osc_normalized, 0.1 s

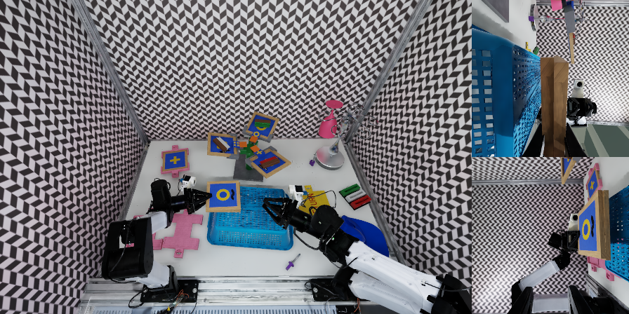R 214 -39 256, 50 87 -1, -1 -1 -100, 36. L 293 170 158, 22 -97 -5, 5 -4 100, 18. Camera -107 58 905, 63 1 -78, -1 -100 -1

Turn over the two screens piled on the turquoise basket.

[0.000, 0.000, 0.000, 0.000, 0.000, 0.000, 0.25, -0.002, 0.001, 0.008, -0.005, 0.002, 0.000, 1.00]
